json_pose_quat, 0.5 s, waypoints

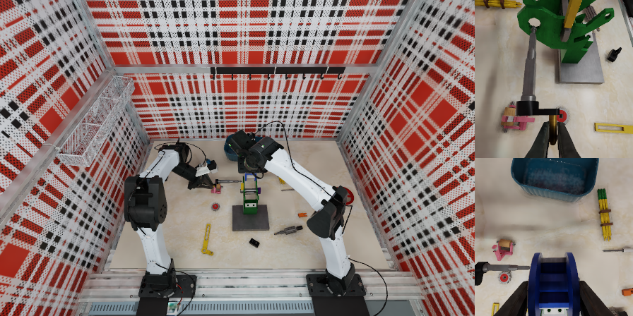R 380 -3 235, 51 3 -86, 4 -100 -1, 47. L 353 165 137, -8 -71 -69, -99 -1 13, 8. Camera -125 52 895, 64 0 -77, -1 -100 0
{"right": {"position": [0.380, -0.003, 0.235], "rotation": [0.009, -0.963, -0.016, -0.267], "gripper": 0.047}, "left": {"position": [0.353, 0.165, 0.137], "rotation": [0.315, 0.673, -0.627, 0.232], "gripper": 0.008}}

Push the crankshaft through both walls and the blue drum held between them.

{"right": {"position": [0.384, -0.004, 0.227], "rotation": [0.004, -0.964, -0.011, -0.267], "gripper": 0.034}, "left": {"rotation": [0.314, 0.672, -0.629, 0.232], "gripper": 0.000}}
